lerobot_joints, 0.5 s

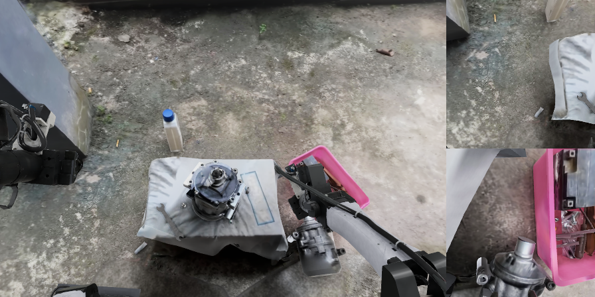R joints 16 92 48 -26 11 -16, 325 -252 269, 38 -9 -92, 44 -86 27, 18. L joints 12 77 99 -84 6 12, 274 355 549, 49 1 -87, -1 -100 -2, 92. Camera 37 -3 1085, 49 1 -87, 6 -100 2
{"right_j1.pos": 15.7, "right_j2.pos": 91.6, "right_j3.pos": 47.7, "right_j4.pos": -26.0, "right_j5.pos": 11.4, "right_j6.pos": -15.8, "right_grip.pos": 20, "left_j1.pos": 12.2, "left_j2.pos": 76.5, "left_j3.pos": 98.9, "left_j4.pos": -84.2, "left_j5.pos": 5.6, "left_j6.pos": 12.3, "left_grip.pos": 100}

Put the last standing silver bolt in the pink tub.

{"right_j1.pos": 50.3, "right_j2.pos": 81.3, "right_j3.pos": 44.7, "right_j4.pos": -27.6, "right_j5.pos": 26.0, "right_j6.pos": 20.2, "right_grip.pos": 31, "left_j1.pos": 12.2, "left_j2.pos": 76.5, "left_j3.pos": 98.9, "left_j4.pos": -84.2, "left_j5.pos": 5.6, "left_j6.pos": 12.3, "left_grip.pos": 100}
